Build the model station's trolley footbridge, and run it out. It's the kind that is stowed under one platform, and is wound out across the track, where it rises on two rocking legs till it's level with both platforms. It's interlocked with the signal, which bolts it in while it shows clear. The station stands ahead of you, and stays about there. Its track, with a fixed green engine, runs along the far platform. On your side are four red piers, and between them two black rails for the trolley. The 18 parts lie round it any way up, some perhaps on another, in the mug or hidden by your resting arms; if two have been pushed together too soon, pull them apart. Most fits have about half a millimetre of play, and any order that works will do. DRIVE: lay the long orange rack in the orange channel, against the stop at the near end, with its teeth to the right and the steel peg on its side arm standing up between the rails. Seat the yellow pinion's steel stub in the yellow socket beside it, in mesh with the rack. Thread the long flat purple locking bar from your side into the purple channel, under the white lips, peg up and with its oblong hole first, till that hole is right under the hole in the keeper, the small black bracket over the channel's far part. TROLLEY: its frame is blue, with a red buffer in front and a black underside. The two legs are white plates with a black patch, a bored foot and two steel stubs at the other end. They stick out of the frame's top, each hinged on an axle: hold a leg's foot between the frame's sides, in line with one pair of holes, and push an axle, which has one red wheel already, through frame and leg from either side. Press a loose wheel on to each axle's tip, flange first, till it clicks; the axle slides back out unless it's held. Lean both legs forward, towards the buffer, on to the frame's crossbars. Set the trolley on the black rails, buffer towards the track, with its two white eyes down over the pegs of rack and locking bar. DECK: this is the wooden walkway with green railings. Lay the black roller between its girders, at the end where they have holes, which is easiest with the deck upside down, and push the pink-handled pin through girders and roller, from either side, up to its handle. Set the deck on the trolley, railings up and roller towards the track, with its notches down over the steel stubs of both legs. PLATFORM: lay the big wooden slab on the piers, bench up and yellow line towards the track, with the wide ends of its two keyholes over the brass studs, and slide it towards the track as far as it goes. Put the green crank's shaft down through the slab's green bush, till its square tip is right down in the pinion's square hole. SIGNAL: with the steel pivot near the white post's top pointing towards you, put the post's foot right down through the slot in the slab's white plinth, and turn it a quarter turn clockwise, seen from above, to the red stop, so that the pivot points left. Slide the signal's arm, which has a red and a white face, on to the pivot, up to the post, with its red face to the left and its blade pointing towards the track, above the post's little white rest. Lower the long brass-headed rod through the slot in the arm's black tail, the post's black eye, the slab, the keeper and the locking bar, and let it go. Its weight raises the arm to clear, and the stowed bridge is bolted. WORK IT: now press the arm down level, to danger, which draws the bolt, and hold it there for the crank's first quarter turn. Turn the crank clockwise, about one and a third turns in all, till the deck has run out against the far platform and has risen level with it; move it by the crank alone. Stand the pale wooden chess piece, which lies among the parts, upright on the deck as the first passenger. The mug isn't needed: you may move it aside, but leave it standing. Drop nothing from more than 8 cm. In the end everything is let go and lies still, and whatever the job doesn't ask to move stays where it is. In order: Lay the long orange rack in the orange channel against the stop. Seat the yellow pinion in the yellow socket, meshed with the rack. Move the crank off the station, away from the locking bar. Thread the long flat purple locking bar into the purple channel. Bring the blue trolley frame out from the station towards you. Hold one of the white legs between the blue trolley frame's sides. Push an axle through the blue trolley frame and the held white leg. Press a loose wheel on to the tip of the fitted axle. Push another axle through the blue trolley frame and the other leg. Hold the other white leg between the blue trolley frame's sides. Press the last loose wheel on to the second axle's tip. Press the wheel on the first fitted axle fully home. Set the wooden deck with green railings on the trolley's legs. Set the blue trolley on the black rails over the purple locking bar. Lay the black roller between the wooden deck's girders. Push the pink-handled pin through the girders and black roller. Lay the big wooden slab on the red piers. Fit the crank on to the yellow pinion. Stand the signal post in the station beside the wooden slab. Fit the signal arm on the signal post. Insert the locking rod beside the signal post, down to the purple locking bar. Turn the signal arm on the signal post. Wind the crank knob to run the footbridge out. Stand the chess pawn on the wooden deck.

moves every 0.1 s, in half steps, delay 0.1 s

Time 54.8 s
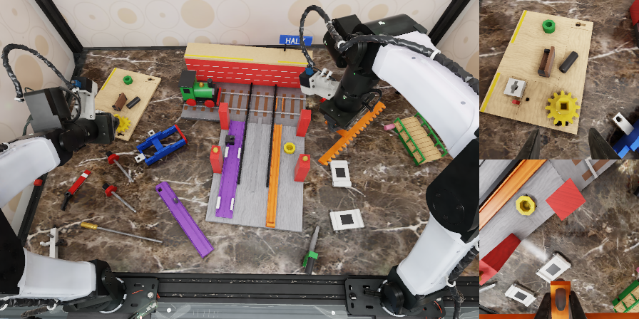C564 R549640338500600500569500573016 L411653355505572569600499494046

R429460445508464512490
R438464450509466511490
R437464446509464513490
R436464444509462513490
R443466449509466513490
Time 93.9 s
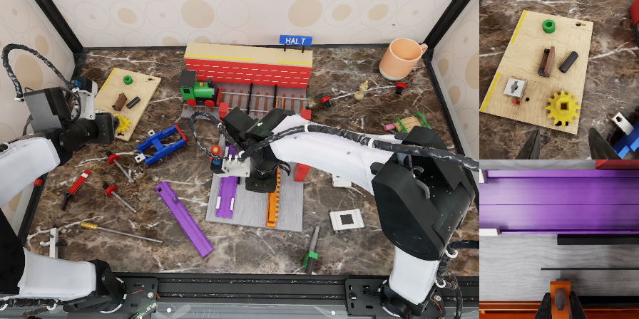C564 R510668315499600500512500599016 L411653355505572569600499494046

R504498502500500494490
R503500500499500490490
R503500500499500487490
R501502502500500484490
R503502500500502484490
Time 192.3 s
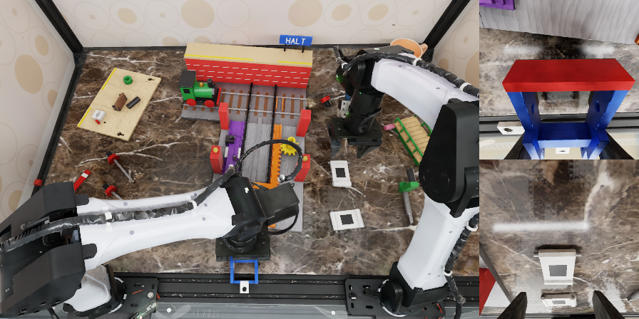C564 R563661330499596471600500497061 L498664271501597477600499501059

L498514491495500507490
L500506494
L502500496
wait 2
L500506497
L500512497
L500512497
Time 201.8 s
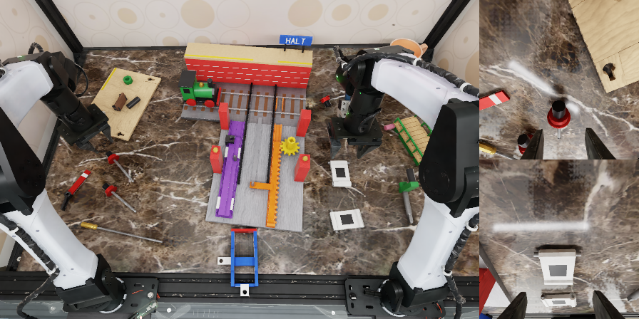C564 R563661330499596471600500497061 L408660341509599491572500570039

L485496505
L485496505
L485496505
L485496505
L485496505
L485496505
L490498504
L491500502
L496500501
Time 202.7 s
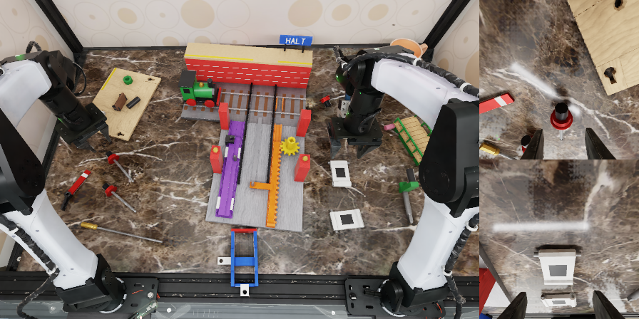C564 R563661330499596471600500497061 L406659341507599491572501569039

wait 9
R500506497 L502508499
R500512497 L503514497
R499524493 L505532493
R498534489504500499500 L508548488500498500500
R496540490 L508554485
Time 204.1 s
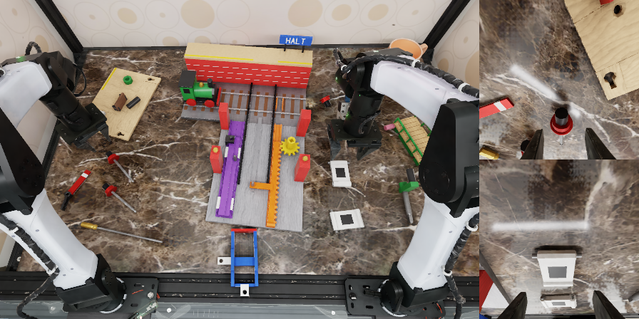C564 R563664329499595470600500497061 L406663341506599491572501569039

R496536495507498499500 L508548493
R495524507510500499500 L506538500
R497520508510500499500 L506530500
R500518506509500498500 L506524498
R500516503507500499500 L507520496
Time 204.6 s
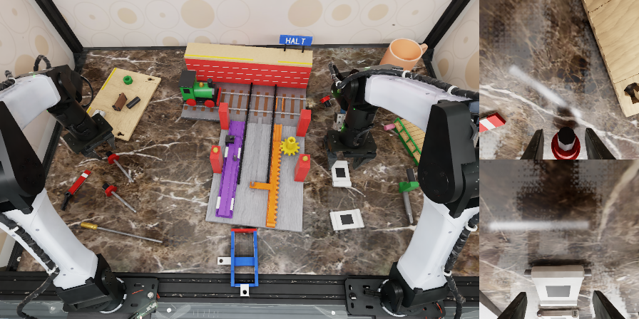C564 R562670326500595470600500498061 L406669340506600493572501569039

R500516503507500499500 L509518495
R500512503507502499500 L509518492
R500512503 L508514491
R500510503 L508512491
R500506506 L508510491
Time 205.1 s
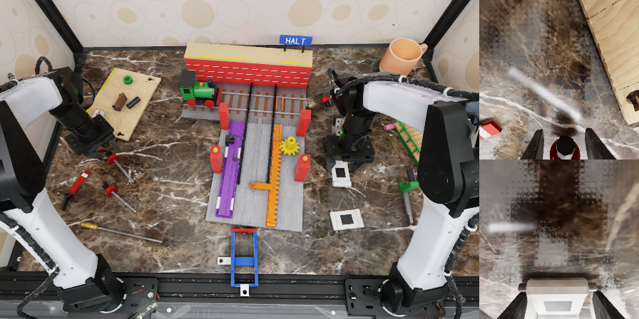C564 R562673326500596471600500498061 L406670341506600494572500569039

R500502506 L509508489
R500500506 L509508489
R500500506 L509510489
R500500506 L509510489
R500500506 L508508488
R500500506 L508510488
R500500506 L508510488
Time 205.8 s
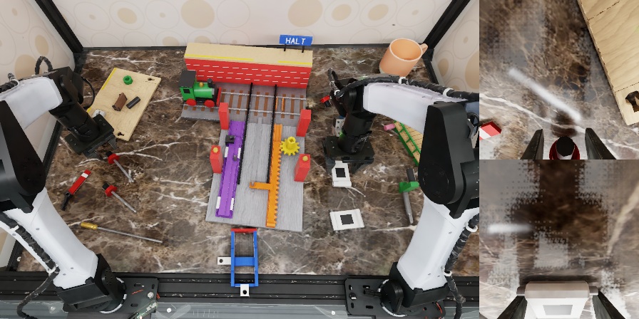C564 R562673326500596472600500498061 L406670341506600494572500569039

R501500504 L509508489
L509508489
L509508489
L509508489
L509508489
L509508489
L506508489
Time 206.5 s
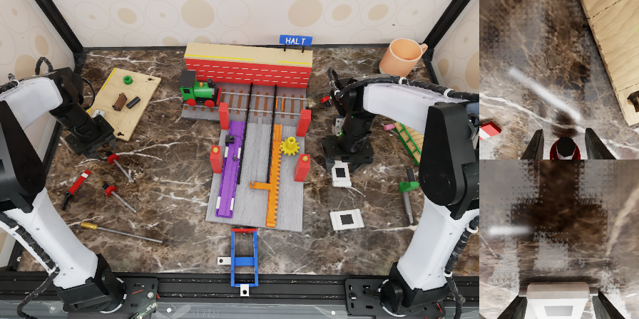C564 R562673326500596473600500497061 L406671340506600493572501570039

L505504493
hold
hold
hold
R500500500499498498460 L503500500500500500461
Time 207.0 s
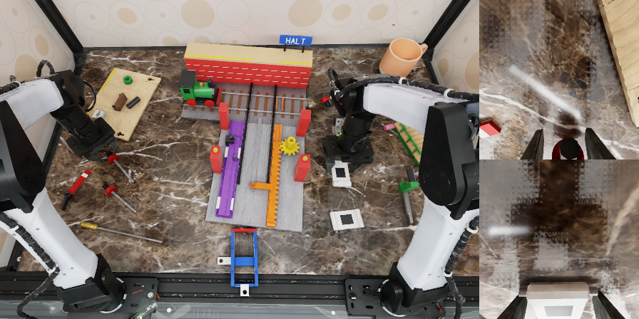C564 R562673326500596473600500497062 L406671339506599492571501570039

R500500500499500498460 L503500500502500499461
R502500499497500500460 L503500500502500499482
R500500497497500500460 L503500500502502499484
R499500498497500500460 L501500502500502500484
R499500498497500500460 L501500502500502500484
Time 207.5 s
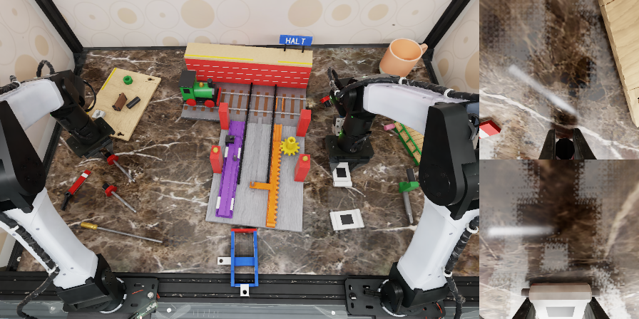C564 R562673327500596474600499497043 L407672339506599492571501570016

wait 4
R499492498
R499482498
R500462497498500501490
R500444494
R509424495508500503490
R517408496520502504490
R529400494532502507490
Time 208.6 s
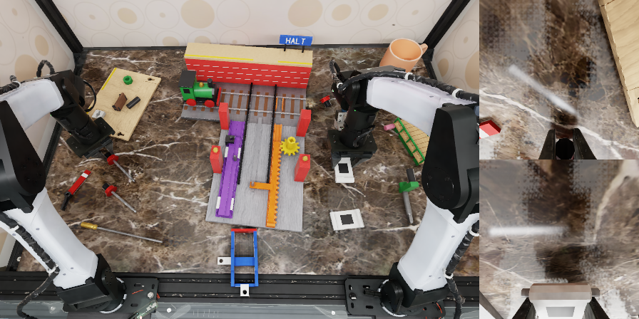C564 R562665328500598478600499497043 L407672339506599492571501570016

R536402490538502507490
R545414482539502506490
R543420489544500505490
R542426490547500502490
R539428493548500501490
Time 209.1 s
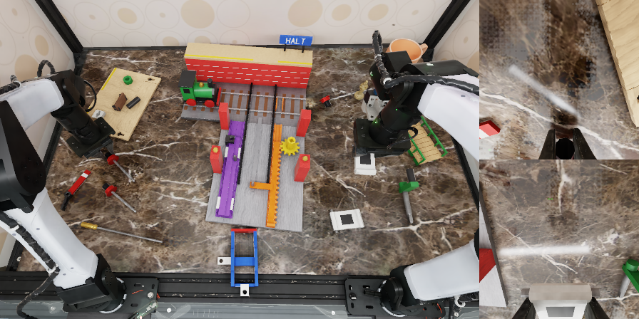C564 R570646324497600505600504493043 L407672339506599492571501570016

R538430488550500499490
R538432488551500498490
R536434487551500495490
R536434487553500494490
R534438487552500492490
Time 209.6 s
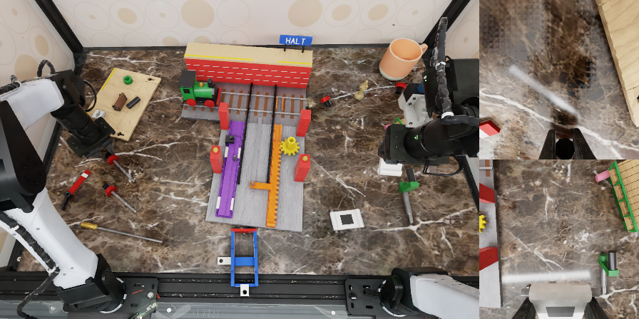C564 R578632318499594535599505491043 L407672339506599492571501570016

R535440485552502489490
R532442485550502488490
R531444487550502488490
R526454493543500489490
R520462501536500490490
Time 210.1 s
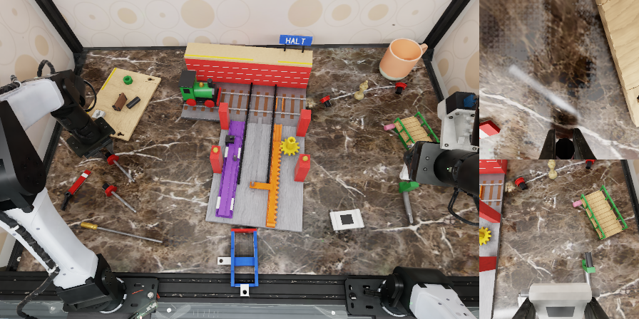C564 R584622310506580560599502487043 L407672339506599492572501570016

R510474512525498492490
R504484520516496494490
R504488523512496495490
R503486521513496497490
R503486521513498497490
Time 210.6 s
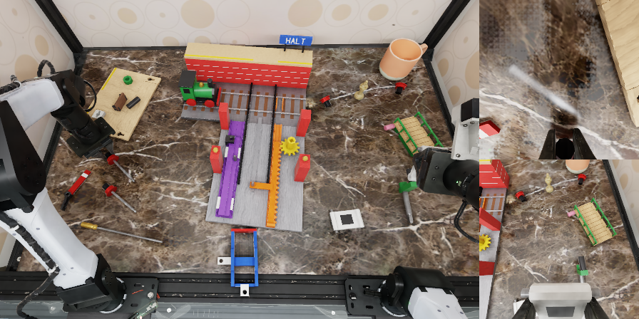C564 R585620309508576565599501487043 L407672339506599492572501570016

R503488521511498498490
R503488519511498498490
R501488520511498498490
R501488520511498498490
R501488520511498498490
R501488520511498498490
R501488520511498498490
R502488517511498498490
R503488516509498498490
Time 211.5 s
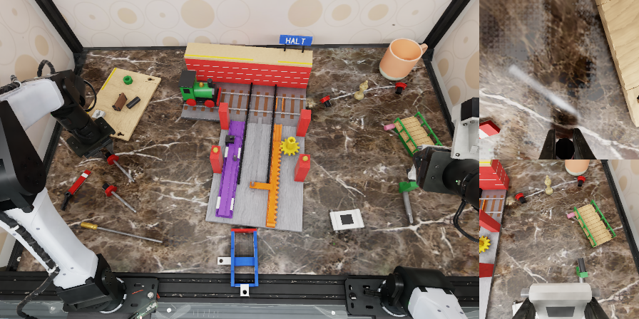C564 R585620310508575566599501487043 L407672339506599492572501570016

R502488514509498498490
R502488514509498498490
R502488514509498498490
R502488514509498498490
R502488514509498498490
R502488514509498498490
R501490513509498498490
R499492508504498499490
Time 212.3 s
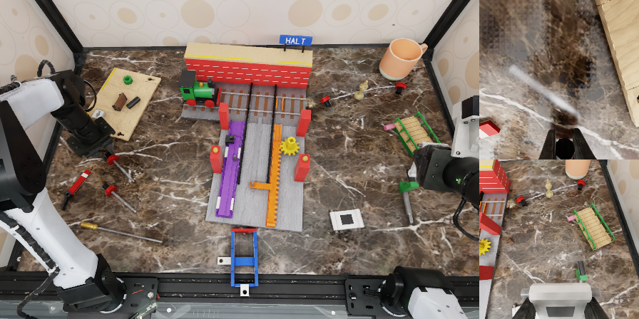C564 R585619311508573568599500488043 L407672339506599492572501570016

R500496503
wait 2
L500490500
L500482500
L502460499503500500490
L502442493
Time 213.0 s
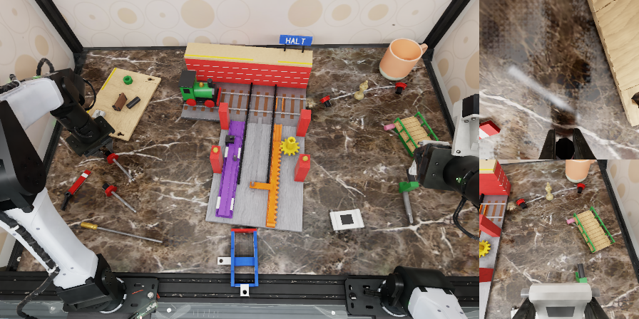C564 R585619311509573568599500488043 L406670340506600493572501570016

L508420485510508502490
L514398483518514506490
L519382476528524508490
L525384468532530509490
L524398458532532512490
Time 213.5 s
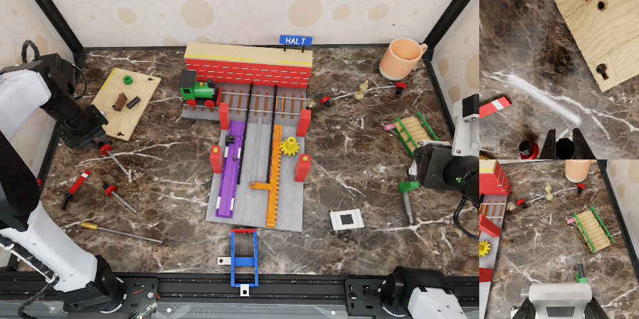C564 R585619311509573568599500488043 L409654340503600506577494564016

L524410455533534514490
L523416456534534515490
L520418459537534518490
L517422462540532518490
L517426462541532520490
